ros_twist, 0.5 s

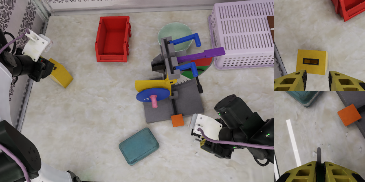R 168 -78 110, 9 51 -85, 96 -28 -7, 8. L 393 426 180, 55 -15 -82, -47 -87 -15, 27. Camera -2 15 853, 40 14 -91, 6 -99 -13

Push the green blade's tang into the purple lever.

right_twist: {linear: {x: 0.045, y: 0.022, z: 0.079}, angular: {x: 0.48, y: 0.04, z: -0.54}}
right_gripper: {position: 0.000}
left_twist: {linear: {x: -0.043, y: -0.102, z: 0.044}, angular: {x: -0.65, y: 0.00, z: 0.25}}
left_gripper: {position: 0.027}
